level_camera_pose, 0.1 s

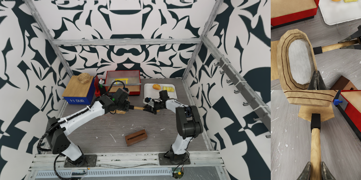R 73 795 455, -85 52 10, 12 0 99, 19. L -61 697 427, 32 81 49, 92 -15 -35, 2. Camera 884, 0 78 63, 100 0 0
R518699364415552510512500599019 L485674357532581549592485465002

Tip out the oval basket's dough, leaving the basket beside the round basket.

R518699364415552510512500599000 L489670359540575553590479462000
